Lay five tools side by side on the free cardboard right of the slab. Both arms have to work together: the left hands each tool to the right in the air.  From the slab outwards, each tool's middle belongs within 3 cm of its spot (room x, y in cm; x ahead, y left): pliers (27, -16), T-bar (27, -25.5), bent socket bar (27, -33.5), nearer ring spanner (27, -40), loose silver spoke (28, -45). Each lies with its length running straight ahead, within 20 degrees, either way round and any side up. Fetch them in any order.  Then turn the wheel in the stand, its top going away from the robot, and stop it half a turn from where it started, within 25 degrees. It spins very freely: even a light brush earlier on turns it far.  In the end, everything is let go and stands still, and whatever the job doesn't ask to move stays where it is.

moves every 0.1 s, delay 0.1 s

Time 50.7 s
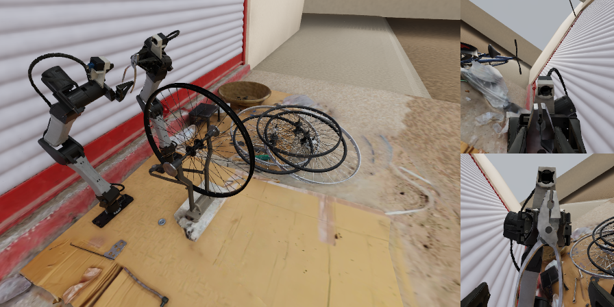C538 R402559445556480581576552461091 L415547446471473408427444539025

L499491505495497498490
L499491505495497498490
L499491505495497498490
L499491505495497499490
L500491504496497499490
L500492504496497499490
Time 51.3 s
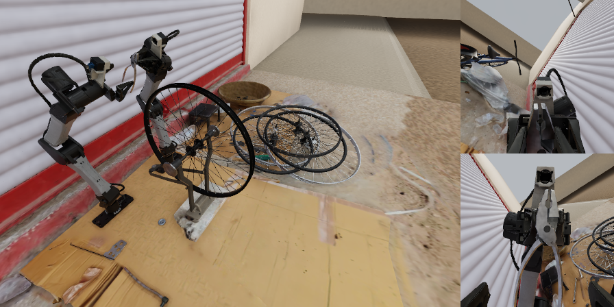C538 R402559445556480581576552461091 L415547447471473408427445540025

L500493504496497499490
L501493503496497499490
L501493503497497499490
L501494503497497499490
L501494503497497499490
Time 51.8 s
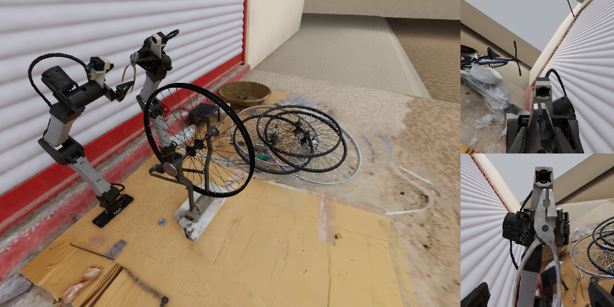C538 R402559445556480581576552461091 L414546447471472408426445540025

L501494503497497500490
L501494503497497500490
L501494503497497500490
L501494502497497500490
L501494503497497500490
L501495503498498500490
L500496503
L499496503
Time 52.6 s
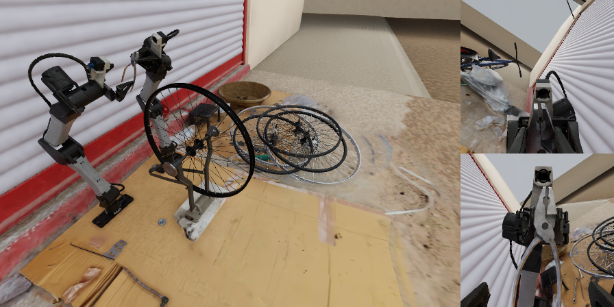C538 R402559445556480581576552461091 L415546447472471408426445539025

L499496502
L499496502
L499496502
L499496502
L499496502
L499496502
L500497501
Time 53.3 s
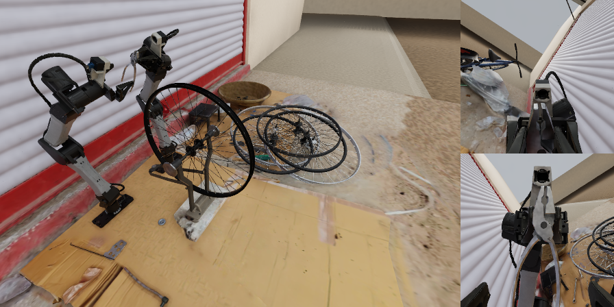C538 R402559445556480581576552461091 L415545447473471408426446539025

hold
hold
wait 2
R500501503501500501500
R501501505501500502500
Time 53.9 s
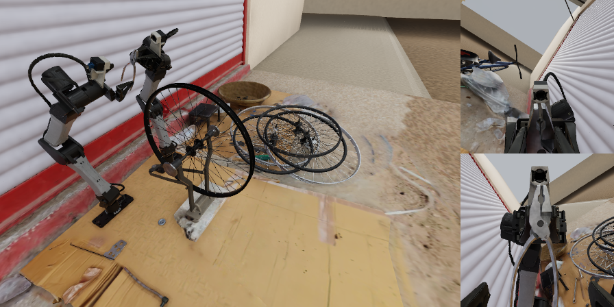C538 R402559445555480581576552461091 L415545448473470408425446539025

R505502510502501504500
R509502513503503505500
R518504516502504505500
R527506516501507505500
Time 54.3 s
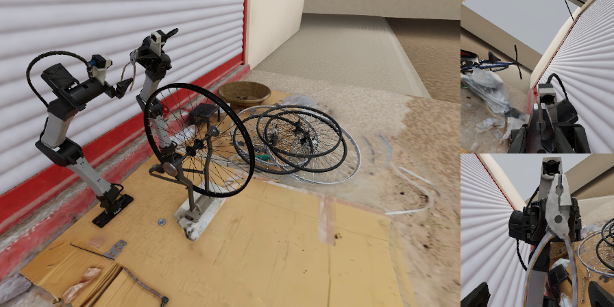C538 R400557451551479583577555467091 L415545448473470408425446539025

R532506514500508504500
R531506513499508504500
R524505505498509502500
R516504499498507501500
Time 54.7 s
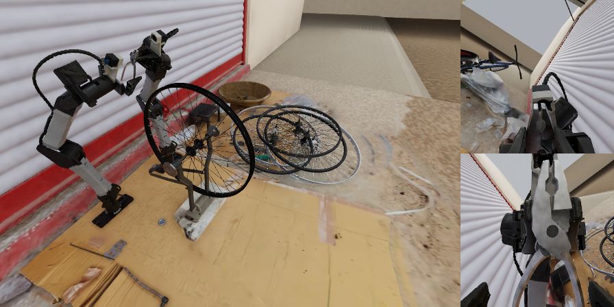C538 R409558458554481582573560466092 L415545447473470408426446539025

R507503496498506499500
R500499496499504498500
R499498497499503497460
R498497498499502497460
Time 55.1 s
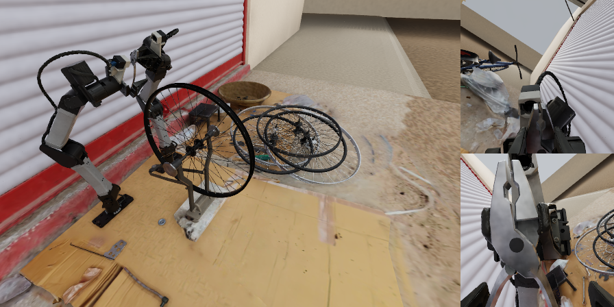C538 R411559457557482580571560463074 L415545447473470408425447539025

R498498498499502498460
R502502498499502499460 L496499503
R503502497499502499460 L496499503
R503502497499502499460 L496499503
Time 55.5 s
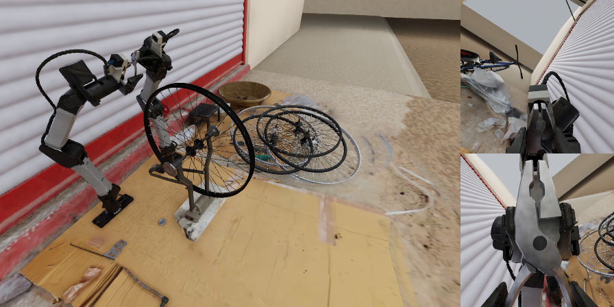C538 R410558457556481580572559464058 L416545447473470408425446539025

R502502497 L496499503
R502502498 L496499503
R502502498 L497499503
R502502498 L497499503
R502502498 L497499503
R502502498 L496499503
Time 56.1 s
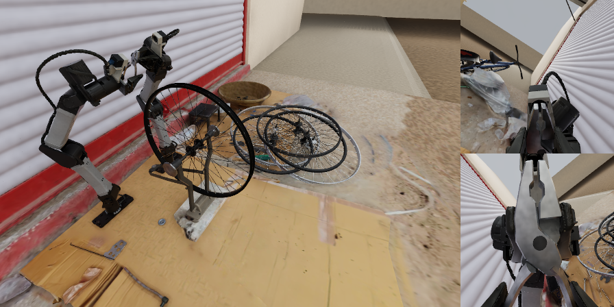C538 R410559457556481581572560464058 L416545447474470408425446539025

R502502498 L496498503
R502501498 L496498503
R502501498 L497498503
R502501498 L497498503
